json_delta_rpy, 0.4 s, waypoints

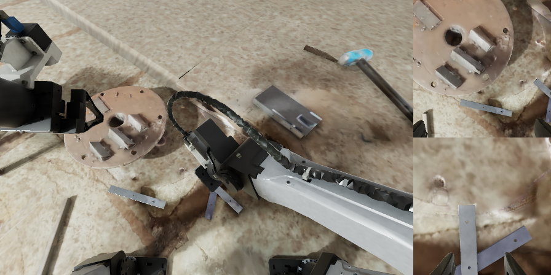R 253 23 63, 28 24 -93, 71 -70 3, 46. L 268 271 297, 45 -2 -89, -2 -100 1, 93. Camera 93 26 538, 49 1 -87, 1 -100 -1

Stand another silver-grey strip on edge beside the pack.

{"right": {"position": {"x": -11.3, "y": -1.8, "z": -7.7}, "rotation": {"roll": -0.4, "pitch": 2.3, "yaw": 0.3}}, "left": {"position": {"x": -0.1, "y": 0.0, "z": 0.0}}}
